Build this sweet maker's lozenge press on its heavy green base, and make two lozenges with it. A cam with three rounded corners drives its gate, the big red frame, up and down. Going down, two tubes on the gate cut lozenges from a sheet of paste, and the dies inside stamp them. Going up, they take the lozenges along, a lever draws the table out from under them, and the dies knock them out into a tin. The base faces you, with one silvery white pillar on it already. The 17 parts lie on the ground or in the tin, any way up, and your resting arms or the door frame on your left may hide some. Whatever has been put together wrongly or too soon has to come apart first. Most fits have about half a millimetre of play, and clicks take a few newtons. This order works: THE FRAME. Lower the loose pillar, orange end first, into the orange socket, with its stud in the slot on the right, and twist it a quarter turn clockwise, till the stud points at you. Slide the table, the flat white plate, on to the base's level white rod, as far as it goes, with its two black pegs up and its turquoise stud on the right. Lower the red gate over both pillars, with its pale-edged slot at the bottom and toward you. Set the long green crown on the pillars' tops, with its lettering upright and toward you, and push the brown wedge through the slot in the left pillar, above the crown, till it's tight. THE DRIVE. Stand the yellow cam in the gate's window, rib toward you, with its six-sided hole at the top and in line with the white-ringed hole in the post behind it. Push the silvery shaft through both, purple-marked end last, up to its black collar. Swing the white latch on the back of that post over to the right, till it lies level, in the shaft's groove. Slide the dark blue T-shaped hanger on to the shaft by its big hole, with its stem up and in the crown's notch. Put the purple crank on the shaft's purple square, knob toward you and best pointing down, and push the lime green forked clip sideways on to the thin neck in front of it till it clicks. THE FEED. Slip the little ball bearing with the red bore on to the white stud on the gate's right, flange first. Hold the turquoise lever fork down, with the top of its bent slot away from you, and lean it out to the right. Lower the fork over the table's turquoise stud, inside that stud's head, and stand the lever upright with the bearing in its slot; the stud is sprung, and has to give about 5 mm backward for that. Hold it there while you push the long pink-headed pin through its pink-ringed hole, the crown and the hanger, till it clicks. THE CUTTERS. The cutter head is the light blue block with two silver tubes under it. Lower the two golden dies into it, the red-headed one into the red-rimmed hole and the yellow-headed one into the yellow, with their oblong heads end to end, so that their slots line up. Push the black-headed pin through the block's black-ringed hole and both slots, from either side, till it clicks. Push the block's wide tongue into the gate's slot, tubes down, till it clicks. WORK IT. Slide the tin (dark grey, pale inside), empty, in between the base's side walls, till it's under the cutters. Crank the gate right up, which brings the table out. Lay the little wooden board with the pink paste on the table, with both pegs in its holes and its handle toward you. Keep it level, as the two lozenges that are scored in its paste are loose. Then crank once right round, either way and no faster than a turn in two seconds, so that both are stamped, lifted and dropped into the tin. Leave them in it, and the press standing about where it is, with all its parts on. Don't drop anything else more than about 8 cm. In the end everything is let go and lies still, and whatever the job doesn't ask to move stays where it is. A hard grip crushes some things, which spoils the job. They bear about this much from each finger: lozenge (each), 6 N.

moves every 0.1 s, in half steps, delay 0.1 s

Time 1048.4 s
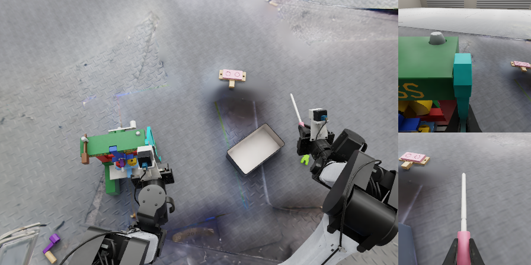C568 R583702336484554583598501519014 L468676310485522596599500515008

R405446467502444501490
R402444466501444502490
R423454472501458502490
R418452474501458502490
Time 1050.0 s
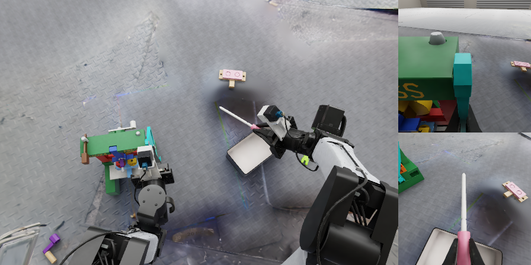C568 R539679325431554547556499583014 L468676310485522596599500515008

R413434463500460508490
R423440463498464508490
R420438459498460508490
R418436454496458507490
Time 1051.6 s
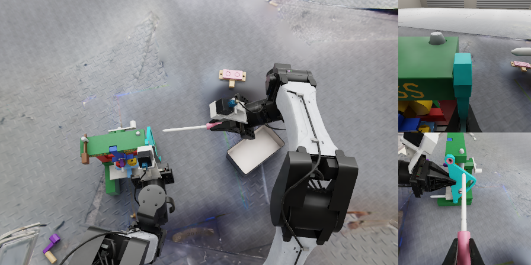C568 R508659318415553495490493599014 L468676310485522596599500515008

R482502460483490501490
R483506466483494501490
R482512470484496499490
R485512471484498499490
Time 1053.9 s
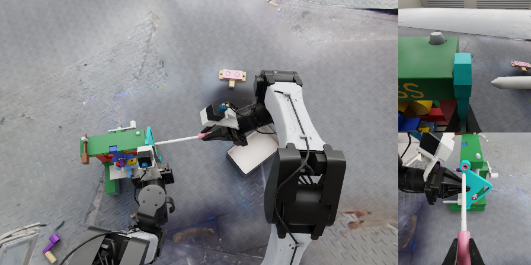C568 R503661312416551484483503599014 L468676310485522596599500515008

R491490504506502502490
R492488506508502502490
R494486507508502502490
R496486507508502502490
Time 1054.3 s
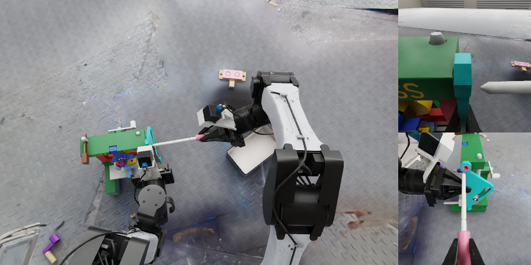C568 R501661311416552484483504599014 L468676310485522596599500515008

R496486507507500504490
R496488507507500504490
R496488507507500504490
R498488508507500504490
R498488508507500504490
R498488506507500504490
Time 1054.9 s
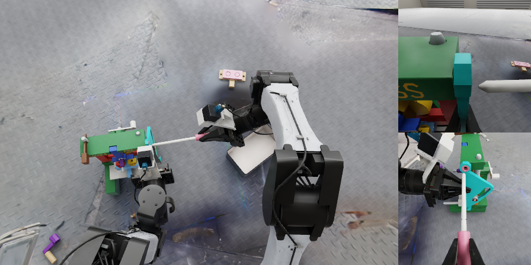C568 R501661312416552484483503599014 L468676310485522596599500515008

R498490506505500504490
R499494504
R499496504
hold
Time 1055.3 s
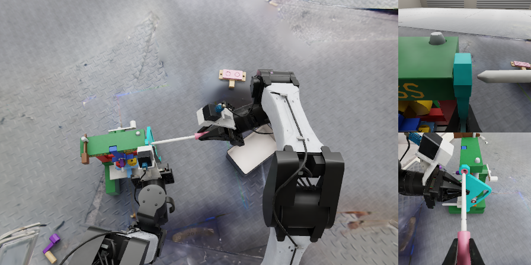C568 R501660312415551485483501599014 L468676310485522596599500515008

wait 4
R498502499
R496502499
R494504498
R490504497
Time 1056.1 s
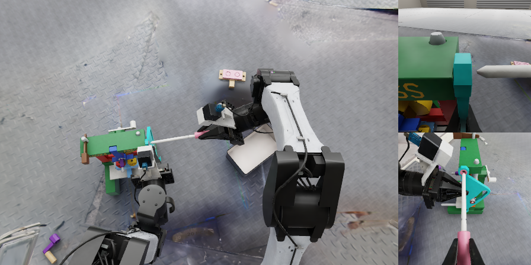C568 R501660312415551486483500599014 L468676310485522596599500515008

R488504497
R489504495
R490502493
R490502491
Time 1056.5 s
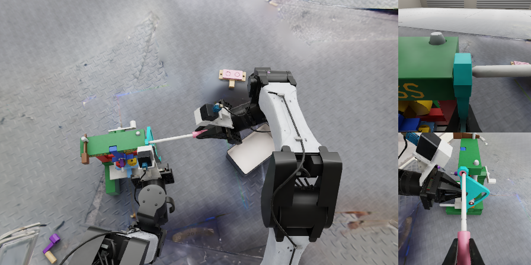C568 R499660313415551486482498598014 L468676310485522596599500515008

R488504490494504498490
R486506492494504498490
R484504491
R485506496
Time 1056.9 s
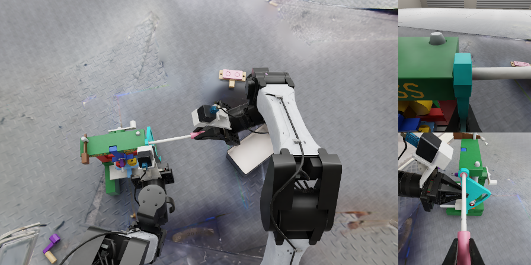C568 R498660312415551486482498598014 L468676310485522596599500515008

R485506496
R485506494496502501490
R481506495
R477506493
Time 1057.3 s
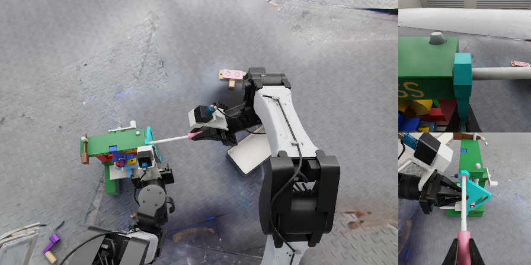C568 R496660312416552486483498598014 L468676310485522596599500515008

R478506496
R480506496
R491506495494502500490
R497506497494504500490
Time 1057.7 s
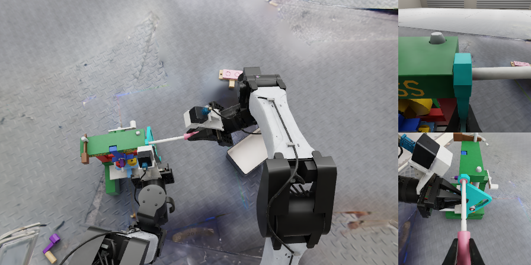C568 R494660312416552486482498598014 L468676310485522597599500515008

R497506497494504500490
R497506497494504500490
R497506497
R498504499
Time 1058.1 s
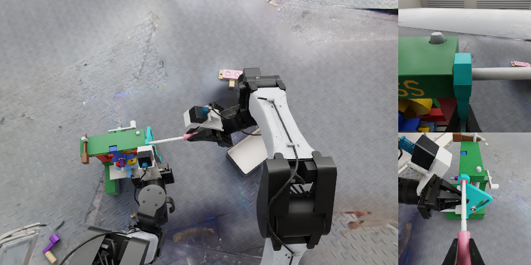C568 R494660311415551486483500599014 L468676310485522597599500515008

R498504499
hold
hold
hold
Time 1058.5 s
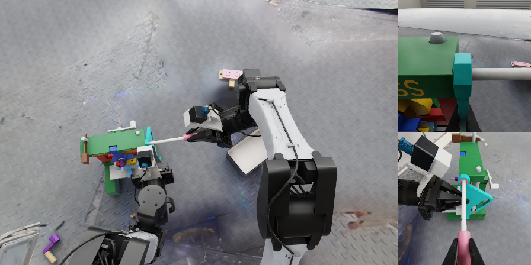C568 R494660311415551486484501599014 L468676310485522597599500515008

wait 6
R496502499
R490504499
R482504497
R476502497
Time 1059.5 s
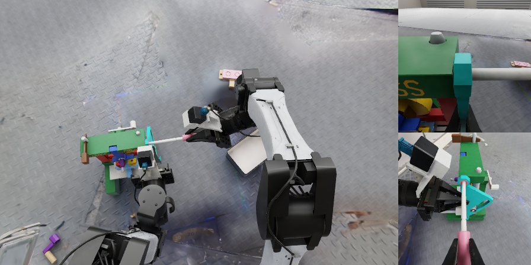C568 R492660311415551486484500599014 L468676310485522596599500515008

R476502497
R478500496
R480500496
R480500496
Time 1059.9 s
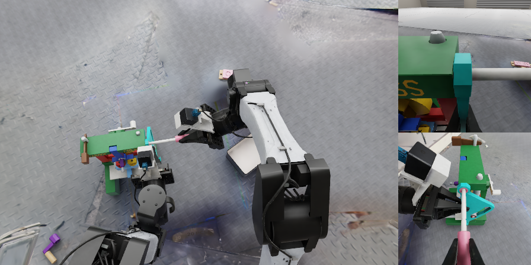C568 R488660310415550486483500599014 L468676310485522596599500515008

R480500496
R482500497
R486500498
R486500498
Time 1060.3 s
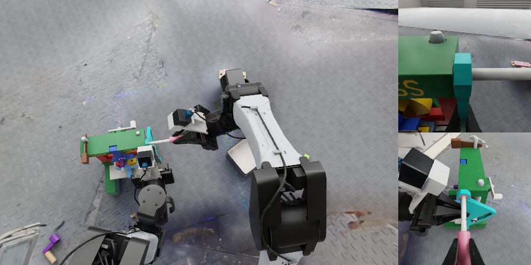C568 R484660310415551486484500599014 L468676310485522596599500515008

R486500498
R490502499
R494502500
R496502499
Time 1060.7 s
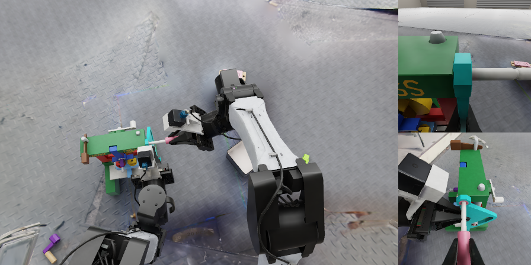C568 R482660309415551486484501599014 L468676310485522596599500515008

R498502499
hold
hold
hold
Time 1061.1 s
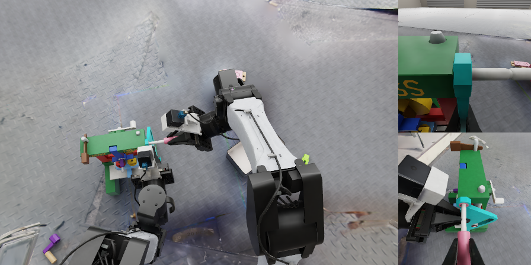C568 R481660309415551486484501599014 L468676310485522596599500515008

hold
R500500500
R496500499
R494502500
R492502500
R490500499
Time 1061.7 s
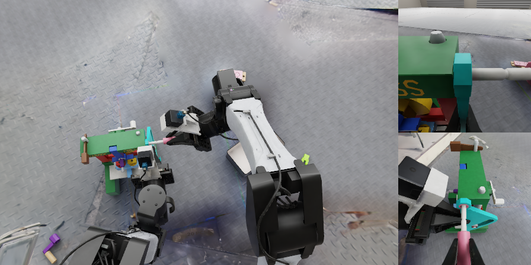C568 R481660309415551486484500599014 L468676310485522596599500515008

R488502499502500501490
R486502498
R484502498
R482502499
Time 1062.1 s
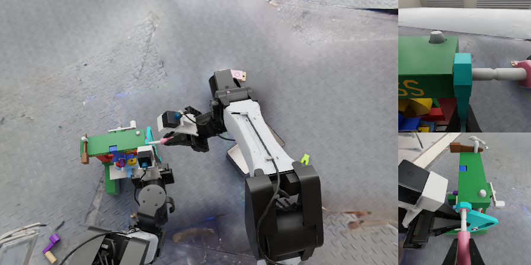C568 R479660309415551486484500599014 L468676310485522596599500515008

R482502497
R484502498
R484502498
R484502498
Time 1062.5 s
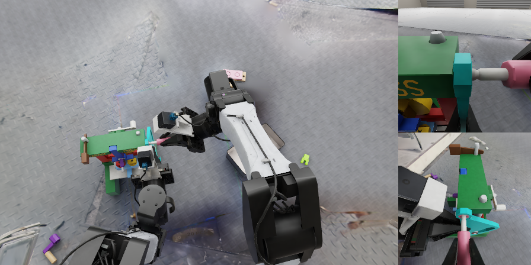C568 R477660308415551486484500599014 L468676310485522596599500515008

R484502498
R485502496
R484502498
R483500495
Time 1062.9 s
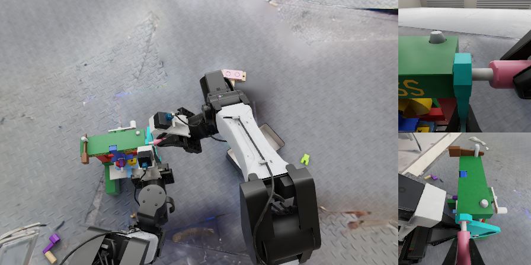C568 R475660308415551486484500599014 L468676310485522596599500515008

R481500495
R485500494500498500490
R487500494
R493500496
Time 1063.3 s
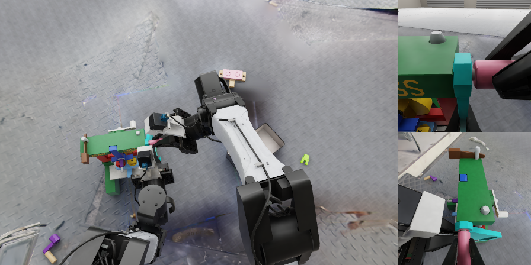C568 R473660308415551486484500599014 L468676310485522596599500515008

R495500495
R495500495
R495500495
R495500495
R495500495
R497500497
R497500497
R497500497
R497500497
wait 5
R498500499500498500516 L500500500500500500514
R498500499500498500516 L500500500500500500513
R498500499500498500514 L500500500498500499511
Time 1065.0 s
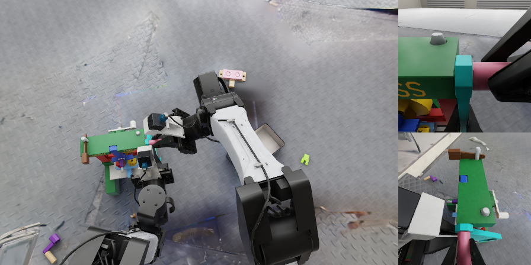C568 R471660307415551486483500599022 L468674310485520597599500516015

R510500507 L503522497489502501500
R510500507 L505524495487502502500
R510500507 L505524495489502503500
R509500507 L503524497489502503500
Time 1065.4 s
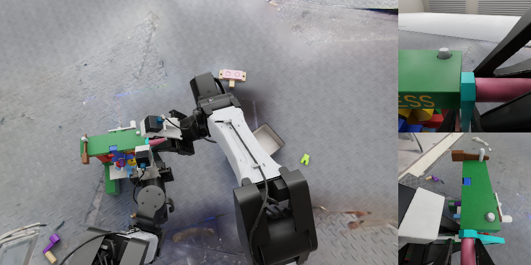C568 R471660306415551485482499598029 L468672310484517597599499516020

R507500506 L503524497489502501500
R505502505 L503522497491502502500
R503502505 L503516497494502500500
R503502505 L505510497
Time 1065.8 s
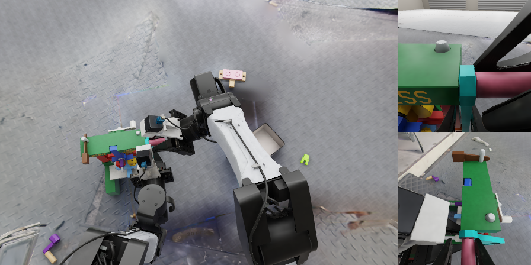C568 R471660306415551485482499598029 L468674310484521597599500516020

R503504503 L505508497
R501504502 L502504499
L502504499
hold
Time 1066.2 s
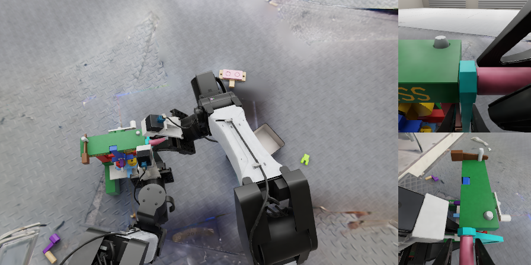C568 R471660307415551485482499598029 L468675310484522596599500517020

L502504499
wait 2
R520488504 L505498481
R537480509500502500500 L509494463499502502500
R555472510 L511492447
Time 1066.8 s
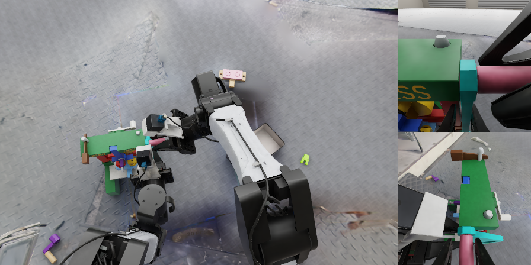C568 R472659307415551485483499598029 L468676309484523596599500516020

R561470505498502499500 L514476444
R539482494 L496444449510498501500
R516492486494498498500 L479424450512496503500
R503500482494496498500 L466416453513494506500
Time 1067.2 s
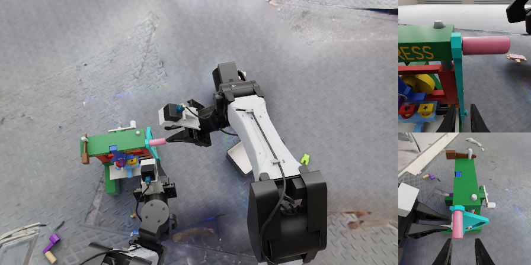C568 R481655311415551489486498599029 L471674300487524596599501513020

R498502485 L459420455507492510500
R497502489 L451438455499490516500
R496502491 L449450454495490519500
R498502491 L453452468490490520500
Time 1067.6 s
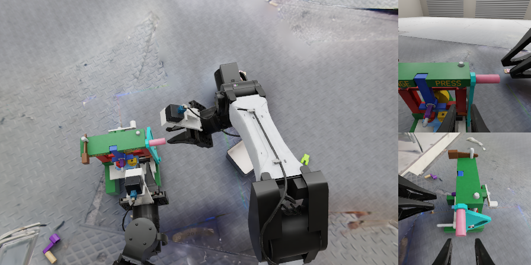C568 R482655310415551488486499599029 L466657294485514598599500515020

R498502493 L460454480485492523500
R497500495 L465454492481494522500
R517502476504506501500 L470446498481496522500
R538502455508514502500 L473442499480498519500
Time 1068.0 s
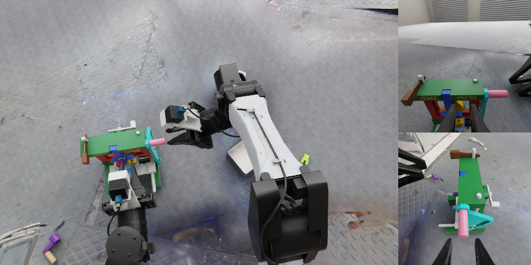C568 R482655309415551487485500599029 L460645291480511597598505519020

R554498441510520501500 L478446496478500519500
R544498454518522501500 L479446492479500517500
R528514466520524502500 L479444488479502517500
R513538468515522500500 L477446485479502515500
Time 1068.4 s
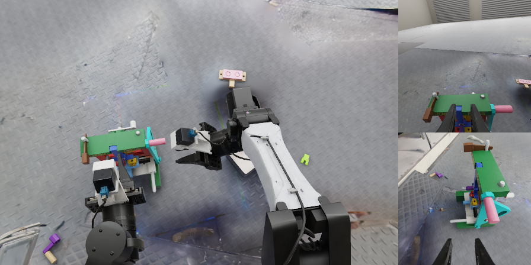C568 R487658297414551493491500600029 L457631291478513597597511520020

R489550480509518496500 L478442483481502515500
R466546496509514490500 L478440483481502515500
R450546500510512486500 L478438483480502517500
R440542499509514484500 L475434487483502516500
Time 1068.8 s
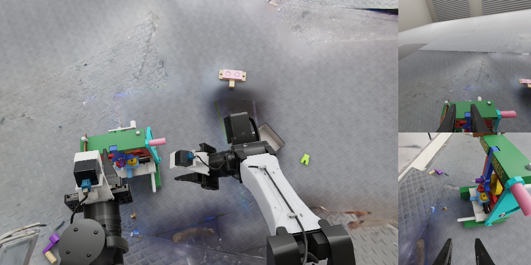C568 R485667289415552496496501600029 L453619290478517596597516520020

R440538499509518484500 L475432487485502516500
R436530505509520484500 L474434488485502515500
R434520504510522486500 L475434493487502515500
R432512504511524491500 L475434499487502515500
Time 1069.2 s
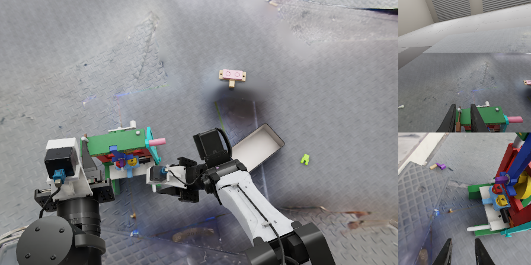C568 R473676283419559494496504600029 L449605290476518595596522520020

R429508501512526493500 L477438502489502516500
R427496500513530498500 L474438509490502514500
R425486501515532500500 L475438516492502514500
R424478503514532502500 L473436521492502514500
